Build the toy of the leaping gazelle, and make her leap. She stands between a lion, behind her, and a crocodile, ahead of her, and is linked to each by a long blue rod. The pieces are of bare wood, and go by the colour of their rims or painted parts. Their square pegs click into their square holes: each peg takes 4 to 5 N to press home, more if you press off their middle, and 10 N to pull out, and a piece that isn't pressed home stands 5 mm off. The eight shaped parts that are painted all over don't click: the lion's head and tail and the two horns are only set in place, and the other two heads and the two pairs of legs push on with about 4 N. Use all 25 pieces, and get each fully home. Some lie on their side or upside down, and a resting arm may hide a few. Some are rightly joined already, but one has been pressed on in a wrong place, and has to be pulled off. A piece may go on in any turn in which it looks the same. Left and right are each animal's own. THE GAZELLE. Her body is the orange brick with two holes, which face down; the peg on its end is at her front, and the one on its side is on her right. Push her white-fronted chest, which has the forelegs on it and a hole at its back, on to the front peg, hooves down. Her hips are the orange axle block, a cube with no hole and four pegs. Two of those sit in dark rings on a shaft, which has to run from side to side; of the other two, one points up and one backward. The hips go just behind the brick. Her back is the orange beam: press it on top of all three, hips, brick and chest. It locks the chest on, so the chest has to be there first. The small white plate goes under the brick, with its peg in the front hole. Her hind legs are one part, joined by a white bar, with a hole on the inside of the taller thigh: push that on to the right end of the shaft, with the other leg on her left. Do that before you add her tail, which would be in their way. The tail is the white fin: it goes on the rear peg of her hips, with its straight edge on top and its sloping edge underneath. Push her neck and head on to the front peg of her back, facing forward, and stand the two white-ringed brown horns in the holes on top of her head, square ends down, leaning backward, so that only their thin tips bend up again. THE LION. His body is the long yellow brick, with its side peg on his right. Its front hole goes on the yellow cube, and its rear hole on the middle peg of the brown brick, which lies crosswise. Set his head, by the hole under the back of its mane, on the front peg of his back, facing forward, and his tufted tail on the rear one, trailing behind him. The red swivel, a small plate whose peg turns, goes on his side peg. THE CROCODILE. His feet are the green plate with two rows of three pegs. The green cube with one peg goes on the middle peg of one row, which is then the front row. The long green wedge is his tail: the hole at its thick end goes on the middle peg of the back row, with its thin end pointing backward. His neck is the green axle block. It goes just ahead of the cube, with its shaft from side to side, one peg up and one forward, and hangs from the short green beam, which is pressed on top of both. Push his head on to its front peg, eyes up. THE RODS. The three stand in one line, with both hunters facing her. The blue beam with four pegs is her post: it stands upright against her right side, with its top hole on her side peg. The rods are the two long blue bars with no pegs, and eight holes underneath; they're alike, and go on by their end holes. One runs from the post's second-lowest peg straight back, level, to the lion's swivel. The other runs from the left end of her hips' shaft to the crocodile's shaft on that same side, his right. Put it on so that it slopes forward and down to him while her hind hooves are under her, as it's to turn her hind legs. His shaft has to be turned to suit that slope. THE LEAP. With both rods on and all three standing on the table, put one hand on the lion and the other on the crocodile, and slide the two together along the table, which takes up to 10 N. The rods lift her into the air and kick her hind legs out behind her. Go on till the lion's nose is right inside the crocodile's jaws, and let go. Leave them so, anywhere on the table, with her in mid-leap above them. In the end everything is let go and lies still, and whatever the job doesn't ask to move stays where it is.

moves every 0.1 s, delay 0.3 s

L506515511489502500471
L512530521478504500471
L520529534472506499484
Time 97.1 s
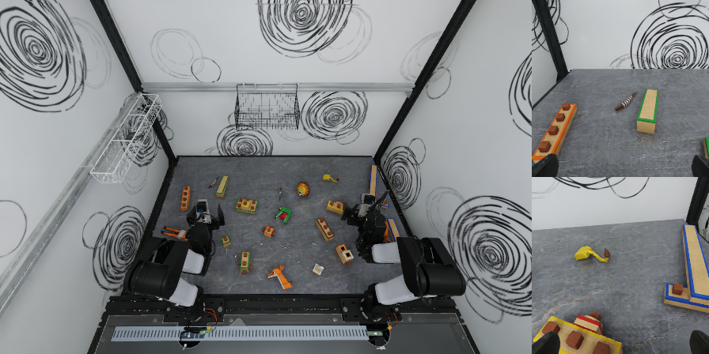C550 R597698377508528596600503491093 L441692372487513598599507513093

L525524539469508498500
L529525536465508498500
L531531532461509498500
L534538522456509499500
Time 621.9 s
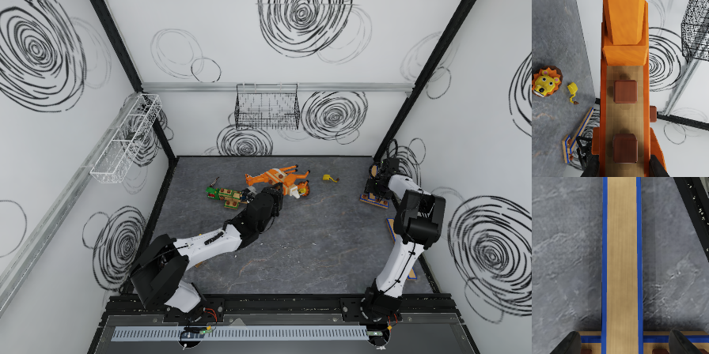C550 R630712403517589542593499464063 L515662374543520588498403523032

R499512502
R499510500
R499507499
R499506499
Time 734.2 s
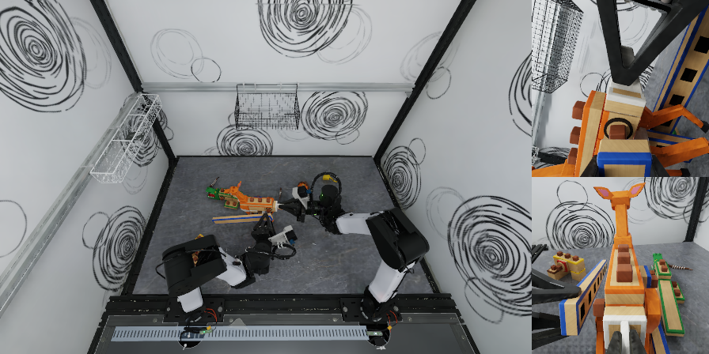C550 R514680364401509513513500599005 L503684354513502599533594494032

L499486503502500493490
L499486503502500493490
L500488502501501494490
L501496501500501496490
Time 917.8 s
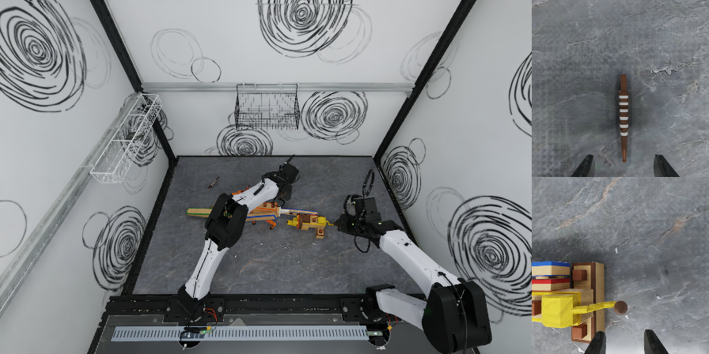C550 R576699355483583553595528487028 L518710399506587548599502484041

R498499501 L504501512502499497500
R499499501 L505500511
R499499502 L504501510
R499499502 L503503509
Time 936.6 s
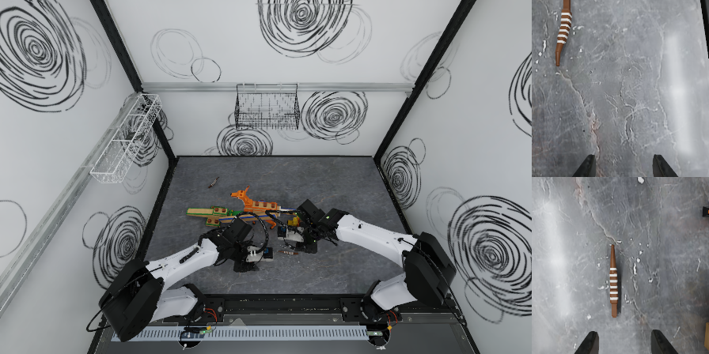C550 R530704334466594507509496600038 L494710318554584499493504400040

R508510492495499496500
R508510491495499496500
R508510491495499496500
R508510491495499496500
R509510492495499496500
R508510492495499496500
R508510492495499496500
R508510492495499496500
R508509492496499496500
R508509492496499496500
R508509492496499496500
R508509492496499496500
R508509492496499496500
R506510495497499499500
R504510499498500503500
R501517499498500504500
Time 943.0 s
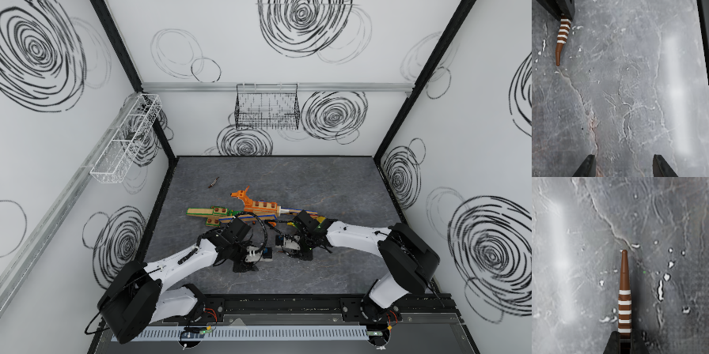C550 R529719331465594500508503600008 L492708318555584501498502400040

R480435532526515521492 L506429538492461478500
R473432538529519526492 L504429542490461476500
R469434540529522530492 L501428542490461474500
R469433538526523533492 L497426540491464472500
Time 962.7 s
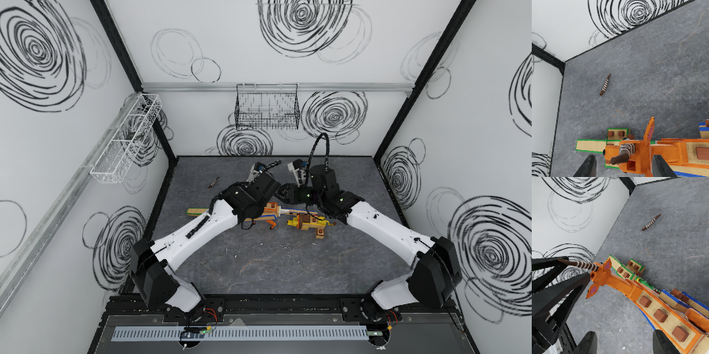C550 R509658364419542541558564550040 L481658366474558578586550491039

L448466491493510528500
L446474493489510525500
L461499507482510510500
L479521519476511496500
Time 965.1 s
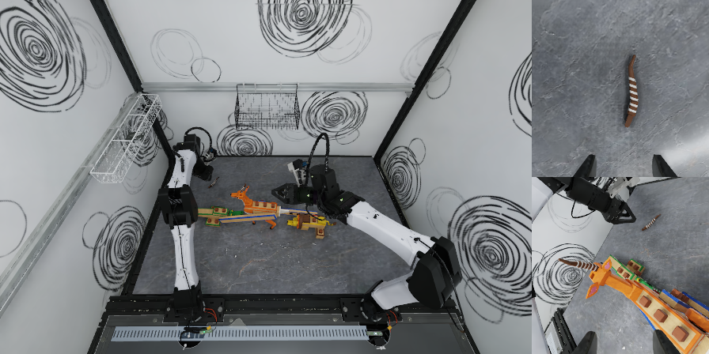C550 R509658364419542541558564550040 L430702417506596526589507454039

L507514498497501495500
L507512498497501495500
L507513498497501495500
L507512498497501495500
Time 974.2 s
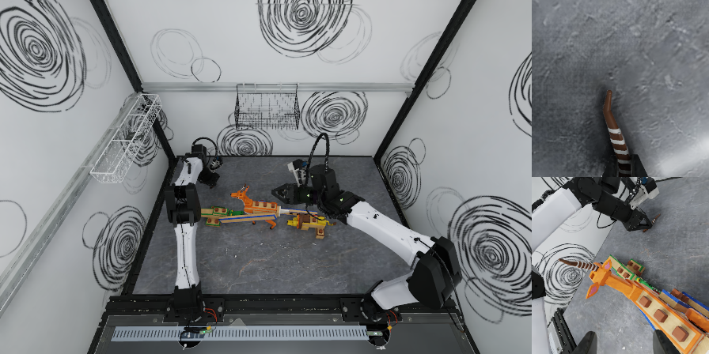C550 R509658364419542541558564550040 L436719421514596525588500452010

L494499500
L495499500
L494499500
L495499500
L495499500
L496499500
L496499500
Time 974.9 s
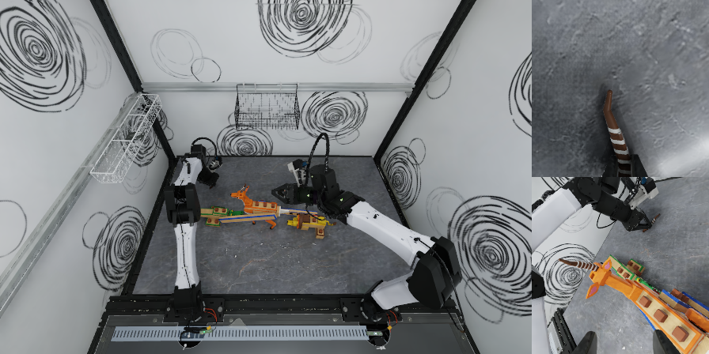C550 R509658364419542541558564550040 L435719421514596525588500452010

L496499500
L496499500
L496499499
L496499500
R502486502515491507500 L498491496499500500491
R503471504530483513500 L500483493
R515469502543478515500 L502470497502501501491
R526467499552477515500 L503458503506502502491
R535469488558477512500 L505446505513504504491
R538469479562478510500 L506437508519505506491
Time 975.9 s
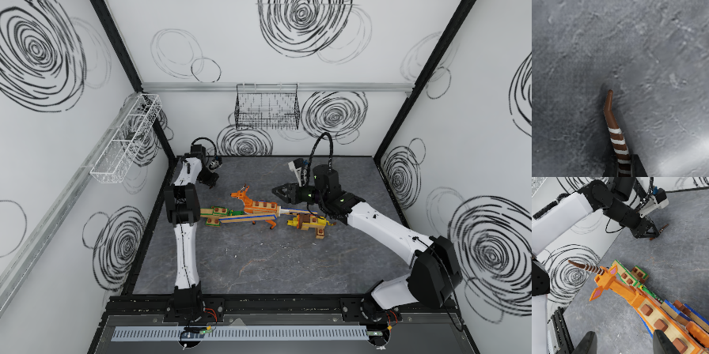C550 R510656366414532540551560562040 L435719421514596525588499453010

R540474469562480507500 L511436497521509506491
R540481463562482504500 L517441490520512505491
R532491466550487501500 L527445481516519503491
R523498471539491500500 L534445477513525500491
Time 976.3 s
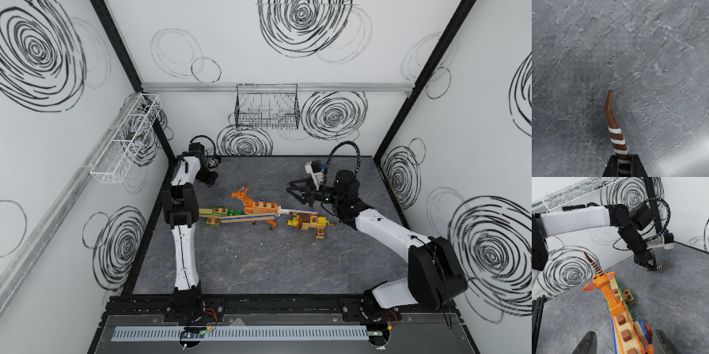C550 R523654368406508534535527590040 L436712418514595529587502451010

R505500480524494499500 L539437480514531498491
R494501487513496499500 L543430479515534497491
R493500492506497500500 L544427475515535496491
R495502493502497500500 L545426471515536496491
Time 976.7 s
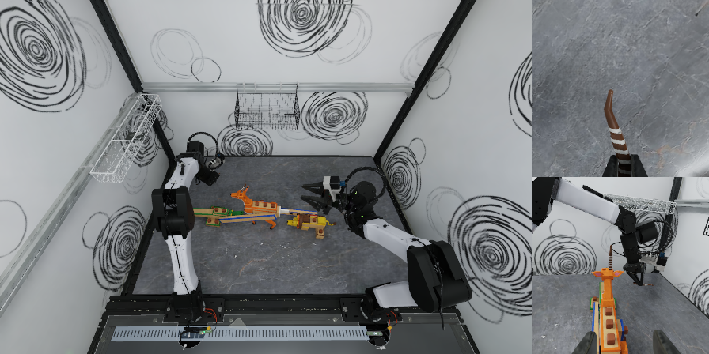C550 R532653360403494524524482595040 L443697410521590538576509436010

R498503496 L544424468517535496491
R498505497 L543422465518535496491
R499506498 L542423460519534495491
R499507498497499499500 L542424458520534495491
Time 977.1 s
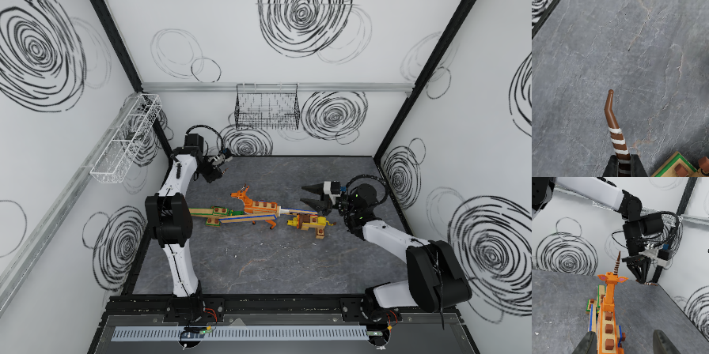C550 R531652358402492521522474594040 L454679403537584539553516417010

R499507498497499499500 L540427453520533495491
R499506498497500499500 L539429450521533495491
R499506498497500499500 L538431446521532495491
R499507498497500499500 L536432444522531494491
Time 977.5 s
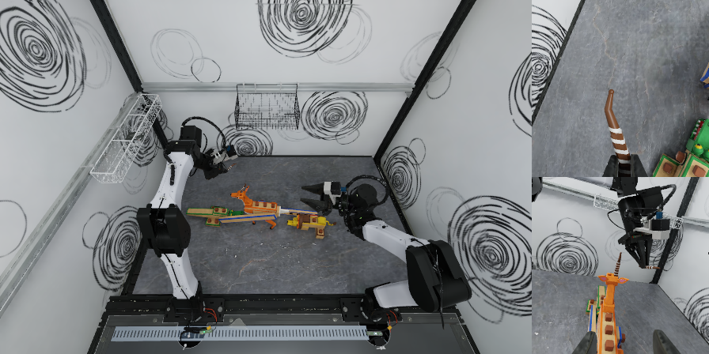C550 R531652358402492520522474594040 L462662395551577539530527408010

R499507498497500499500 L536436443521528493491
R499507498497500499500 L535440444519525492491
R499506498496500499500 L540457450511519492491
R499507498496500499500 L544472456504514492491
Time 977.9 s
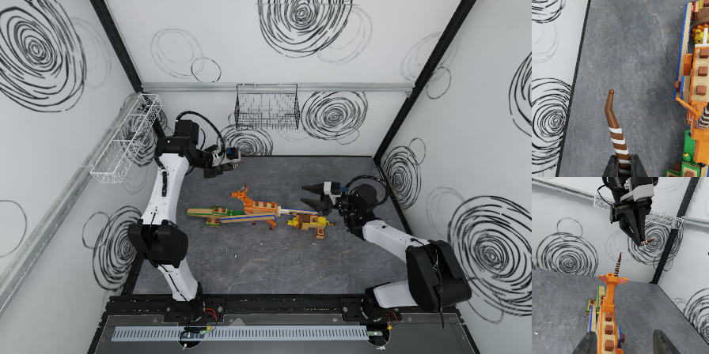C550 R531652358402492520522474594040 L472642380567565536504545411010

R499507498496500499500 L550496466497514495491
R499507498496500499500 L552514476493514499491
R499507498496500499500 L553521486495518498491
R499507498496500499500 L554525492497522496491
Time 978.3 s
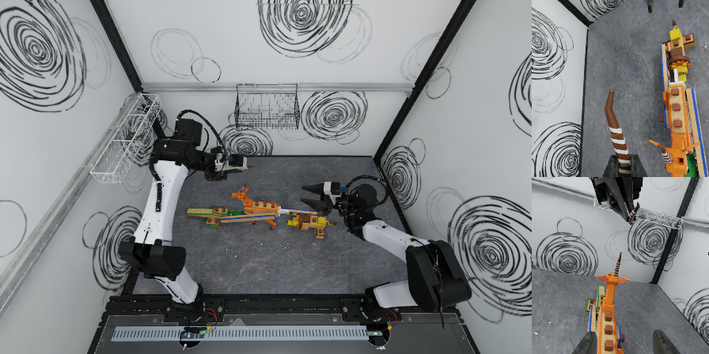C550 R531652358402492520522474594040 L485634366576559527491551415010

R499506499496500499500 L551533499496524494491
R500505499497500499500 L550537501496525493491
R500503499 L544537501496522494491
L538533499496518495491
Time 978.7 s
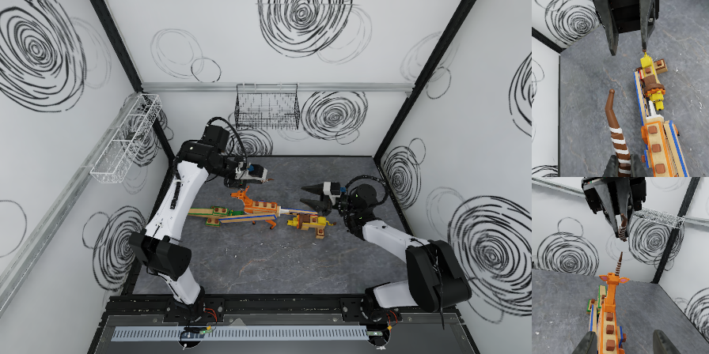C550 R531652358402493520521475594040 L501643362580560506473545415010

L525515496498512495491
L514500495501507495491
L507490495503504495491
L505487495503503495491
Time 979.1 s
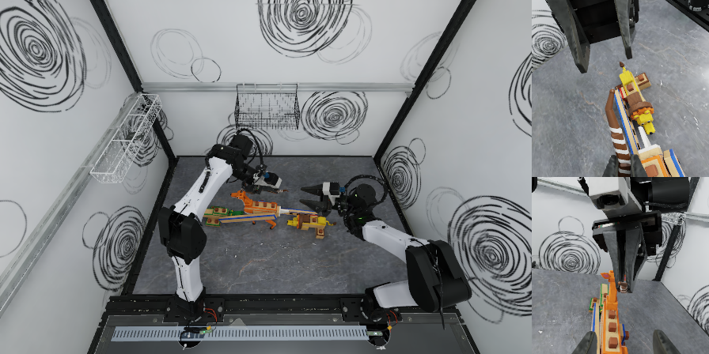C550 R531653358402494520521476595040 L513658363580559486459537417010

L505488494502503496491
L504489494502503496491
L504489494501503496492
L504489494501503497491
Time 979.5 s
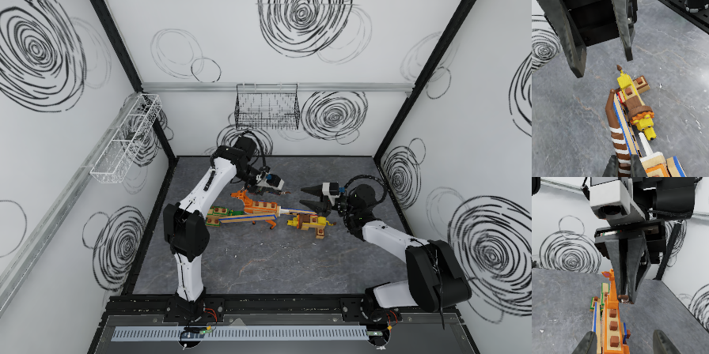C550 R531654358402494520521477595040 L513658364581558486458538418010

L504489494501503497492
L504490495502502497492
L504491494501502497492
L504492494500502497492
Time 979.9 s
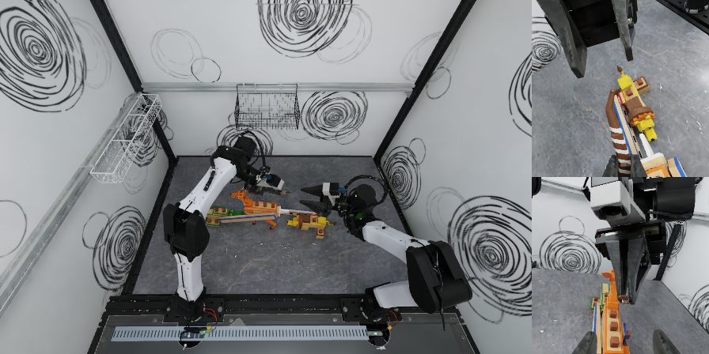C550 R531653358402494520521476595040 L514658364581557486458540418010

L503492493500502497492
L503492493500502497492
L503492493500502497492
L503492493500502497492
L503492494500502497492
L503493494
L502494495
L502494495
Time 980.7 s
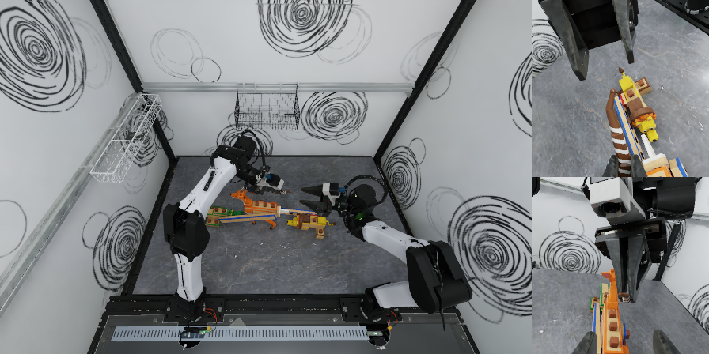C550 R531653358402494520521476595040 L514657364582556486458540418010

L502495495
L502495495
L502495495
L502495495
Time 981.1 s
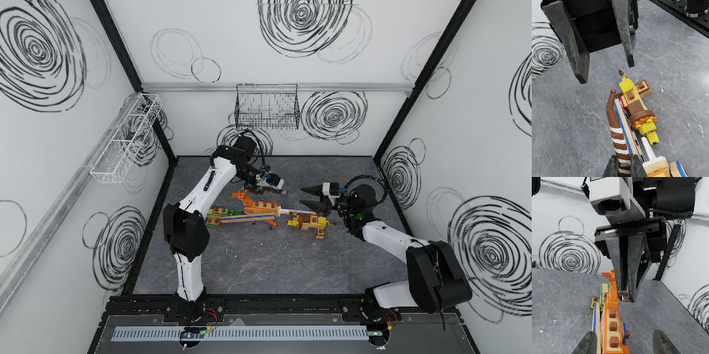C550 R531653358402494520521476595040 L514657363582555485458540418010

L502495495
L501495496
L500496497
L499496498
L499496498
L499496498
R495501501500502501500 L499496498
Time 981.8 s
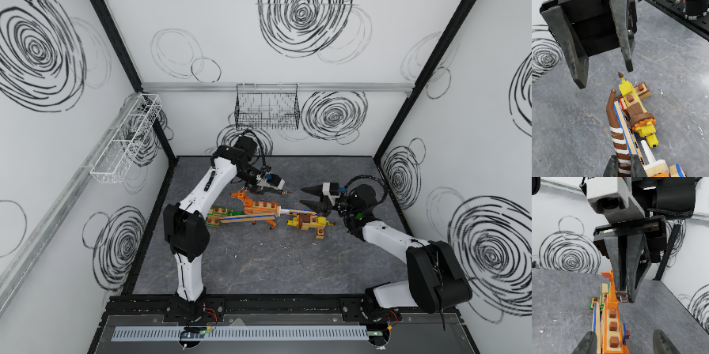C550 R531653358402494520521476595040 L515657363582555484458540419010

R491502502499504502500 L499496498
R485501503499505503500 L499496498
R483499506499505503500 L499497499
R488499508499505502500
R489501510498504502500
R490500511499504501500
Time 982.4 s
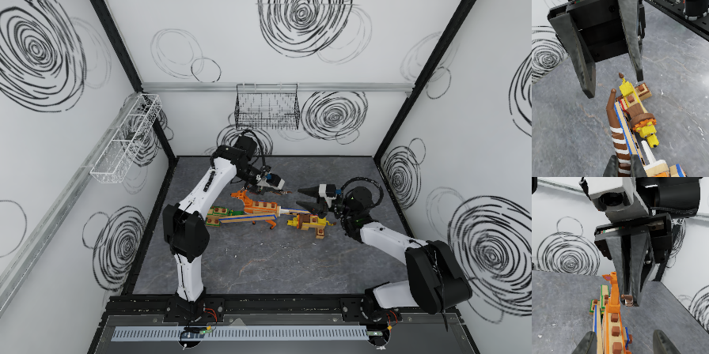C550 R526653357403492522523477594040 L515656362582555485458541419010

R488499510
R489496509
R490495509
R490496510
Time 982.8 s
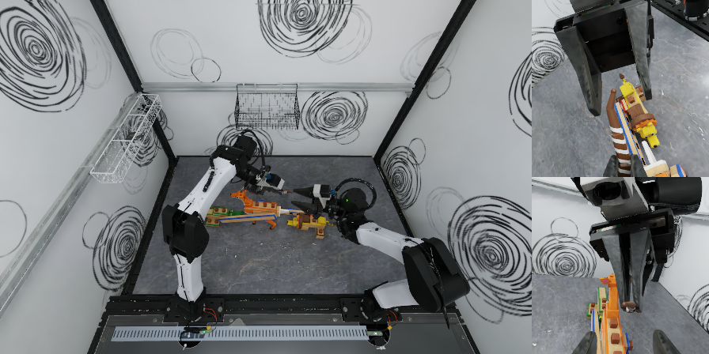C550 R523655358403492525526479594040 L515655362582555485458541419010

R490498509
R491498509
R494498508
R496498507
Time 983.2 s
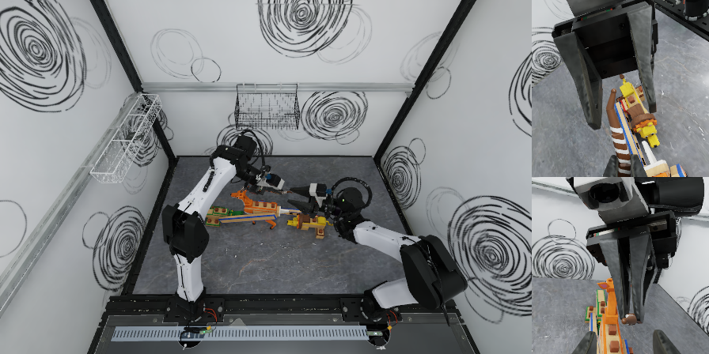C550 R521654358404491525527478594040 L515655362582555485458541419010

R497498506
R497498506
R497498506
R497498506
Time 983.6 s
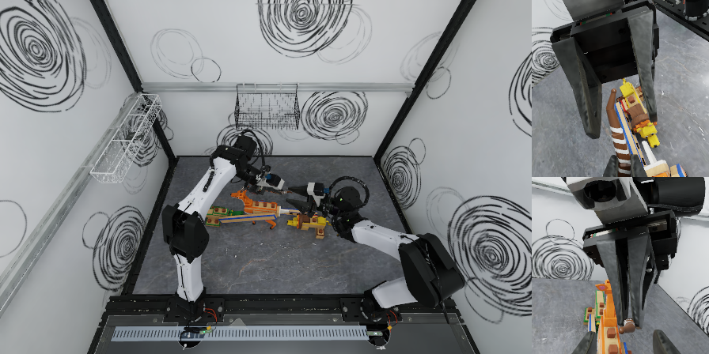C550 R519654359404492526527478594040 L515655362582555485458541419010

R497498505
R497498505
R498499504
R498499503
R498499503
R498499503
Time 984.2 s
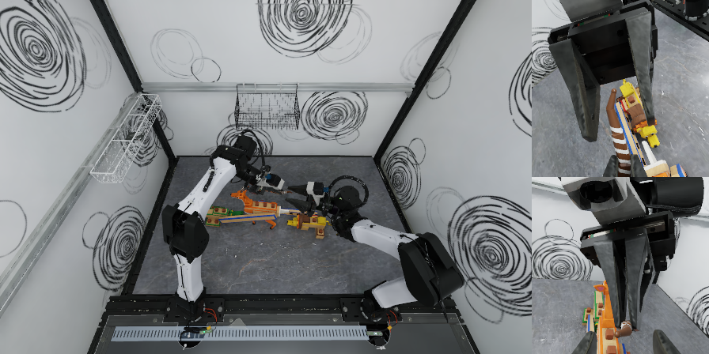C550 R519653360404491526528478594040 L515655362582555485458541419009

R498499503
R498499503
R499499503
R500500502
hold
R500500501500500500460
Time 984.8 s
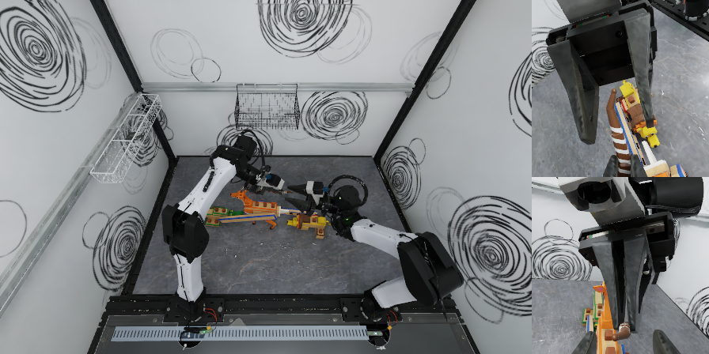C550 R519653360404491526527478594040 L515655362582555485458541419009

R500500501500500500460
R500500501500500500482
R501500501500500500494
R501500501500500500494
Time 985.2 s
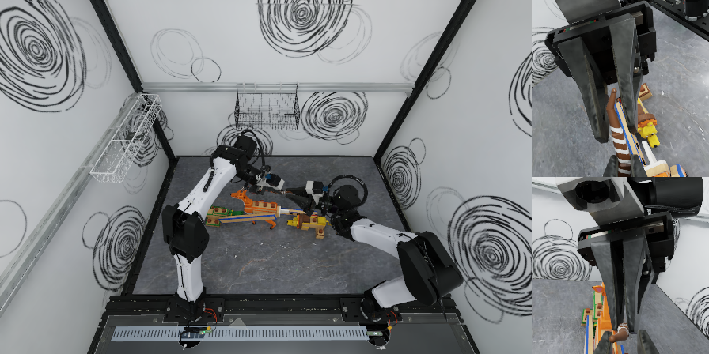C550 R519653360404492526527478594007 L515655362582555485458542419009

R500500501500500500494
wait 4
L500500500500500501534
L500500500500500501534
L500500500500500501525
hold
hold
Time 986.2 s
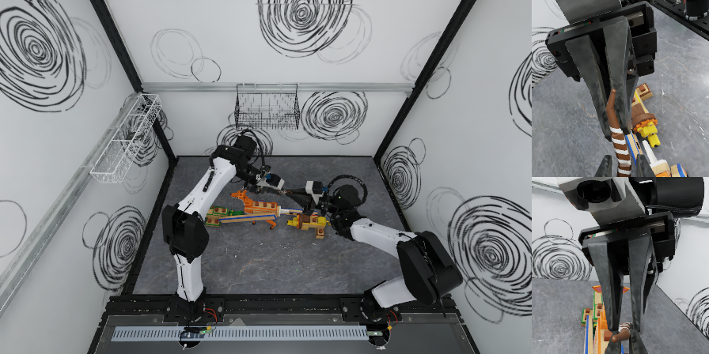C550 R518653361404492526527478594007 L514655362582555485458541419041

hold
hold
L492499499499501501500
L484497497497501502500
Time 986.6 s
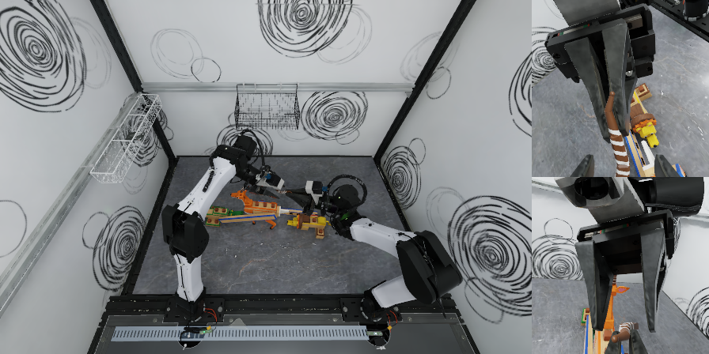C550 R518653361404492526527478594007 L514655362582555485458541419042

R501502501497501500494 L476489501495497501500
R501505503494502500494 L471483506494493500500
R492503517482506499494 L465474515491485498500
R483500530472511498494 L464468521489479496500
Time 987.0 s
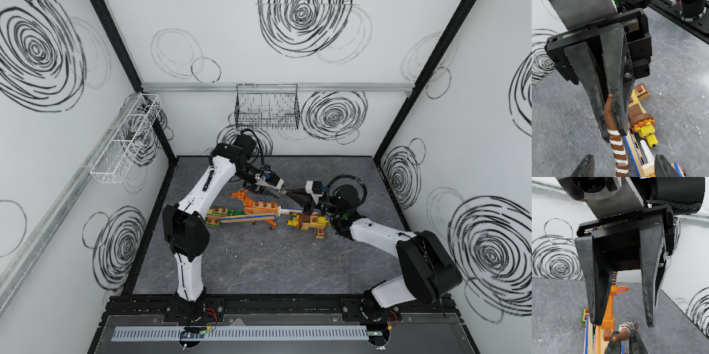C550 R518653361404492526527478594007 L513654362582555484456541420042

R471492541463516497494 L460461523486474494500
R464492545456520496494 L457457523485471493500
R460501544452525495494 L455454519484470491500
R459511542449528493494 L454455516484470489500
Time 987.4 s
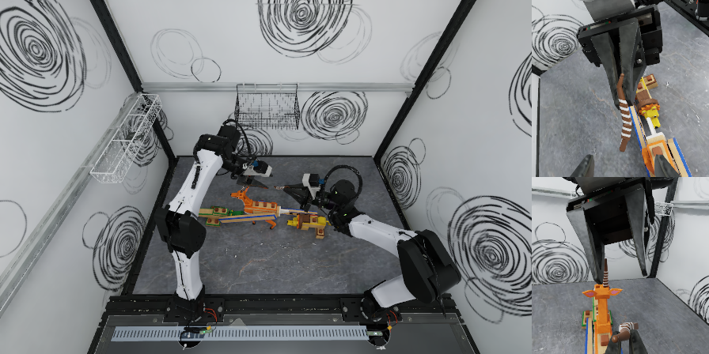C550 R514649368406496534534495594007 L501644370584554497473537411042

R461524534449531491494 L455465511482471488500
R464530527451534490494 L456471507483472488500
R472532513456536488494 L460487497480474488500
R479531503461538487494 L464501491478476488500
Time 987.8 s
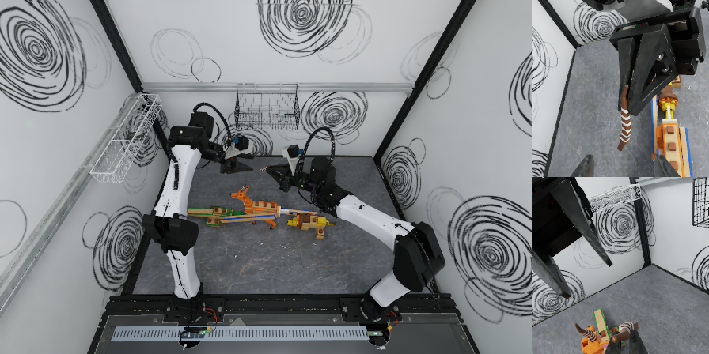C550 R497641380415513550552531580007 L486632378585549517505525403042

R490528492468539486494 L467518484474477487500
R499525485473540485494 L469528483473477487500
R509523478480541485494 L471535478473477487500
R516519473486541486494 L473537475474477487500
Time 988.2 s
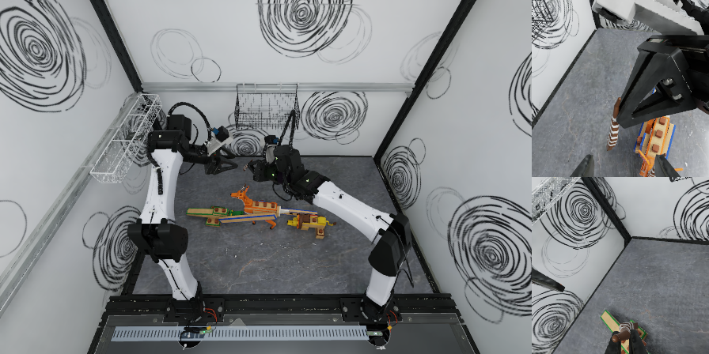C550 R485642382431536563571551549007 L474633377584548526529503404042

R518519468494538488494 L477537471477478486500
R517517465500535491494 L480538469478478486500
R513522472503525493494 L485535470481481488500
R507522481504517495494 L489531472485484490500
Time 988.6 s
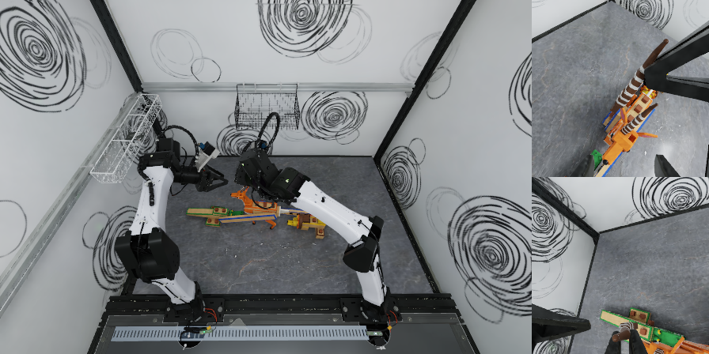C550 R479641372460553575586551509007 L463651368581550529551464422042

R508524494503510495494 L494516483492490493500
R510521501501507495494 L497505492498495496500
R509511503502504497494 L498496499503498498500
R507498502502503500494 L499496500503499499500
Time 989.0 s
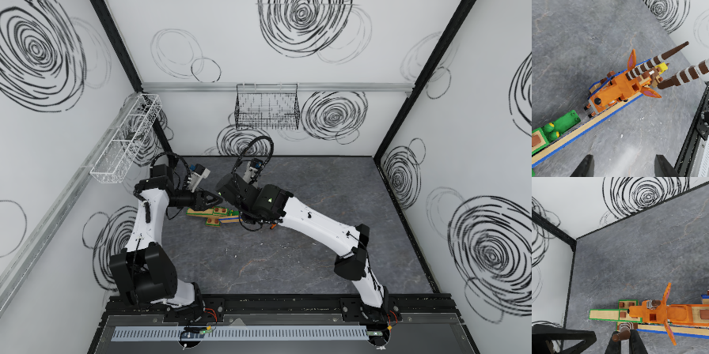C550 R478647362475555580589546496007 L459663358580551532558444441042

R507493502503502501494 L499496499503499499500
R507489502503502502494 L499496499503498499500
R507489502503502502494 L499496499503498499500
R507488502503502502494 L499496499503499499500
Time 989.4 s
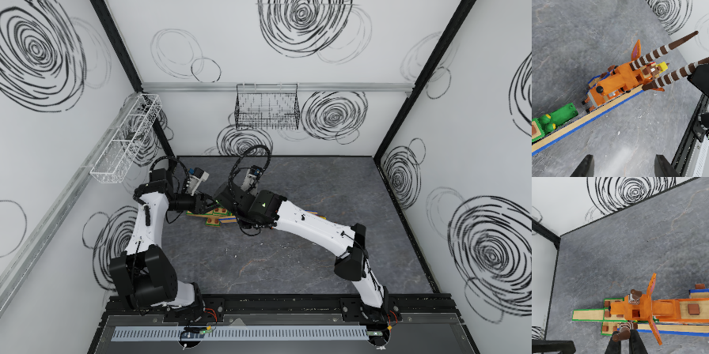C550 R479654362480557580591541493007 L459664357580550532559442443042

R507488502503502502494 L499496499503499499500
R508488502503502501494 L499497498503499499500
R508489501503502501494 L499497498502499499500
R508489501503502501494 L499497498502499499500
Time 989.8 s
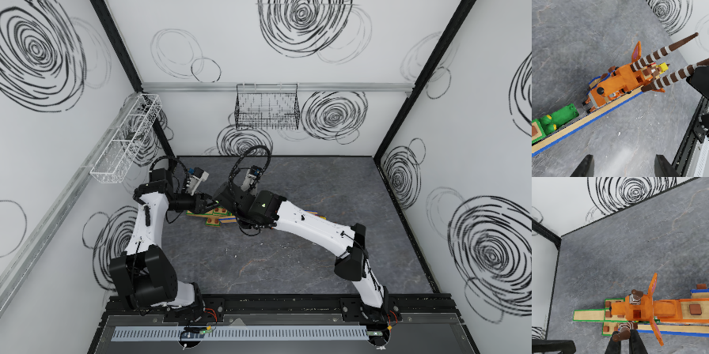C550 R479654362480557580591542493007 L459664358580550532559443443042

R508489501503502501494 L499497498503499499500
R508488501503502501494 L499496499503499499500
R508488501503502501494 L499496498503499499500
R507489501502502501494 L499497498
R505491501 L499497498502499499500
R505493501 L499497498502499499500
R505493501 L499497498503499499500
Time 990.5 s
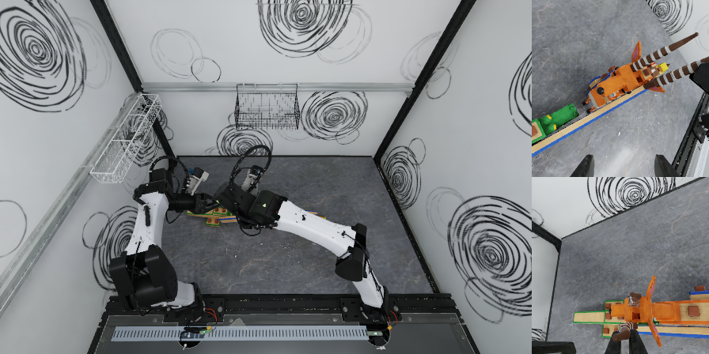C550 R480653362480556581590542493006 L459664358580550532559443443042

R505493501 L499496499503499499500
R505493501 L499496499503499499500
R505493501 L499497498503499499500
R505493501 L499497498502499499500
R505493501 L499497498502499499500
R505492501 L499496498503499499500
R505493501 L499496499503499499500
R504493500 L499496499503499499500
R504494503 L499497498502499499500
R503495506 L499497498503499499500
R503497508500500500494 L499497498503499499500
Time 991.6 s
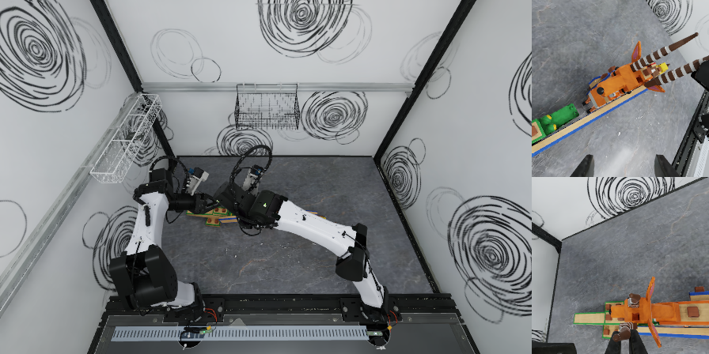C550 R480653362481556581590542492006 L459664358580550532559443443042

R502498510 L499497498502499499500
R501499511 L499497498502499499500
R499500508 L499497498503499499500
R497501504 L499496499503499499500
R496502502 L499497499503499499500
R495502501 L499497498502499499500
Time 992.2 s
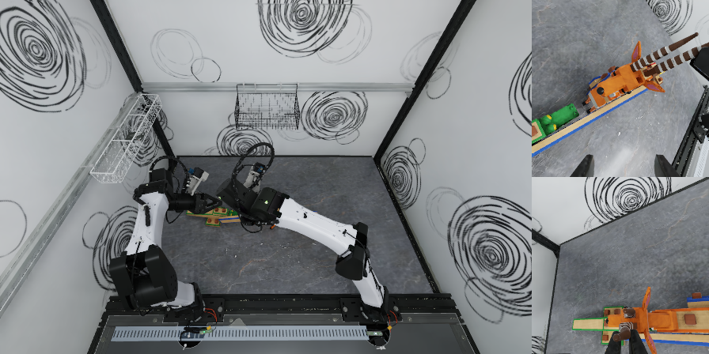C550 R481652365482555581590543491006 L459664358580550532559443443042

R495502501 L499497498502499499500
R496502501 L499497498503499499500
R496502501 L499496499503499499500
R496502501 L499497499503499499500
R496502501 L499497498502499499500
R496502501 L499497498503499499500
R496502501 L499497498503499499500
R497502501 L499497498502499499500
R498502501 L499497498502499499500
R498503501 L499497498502499499500
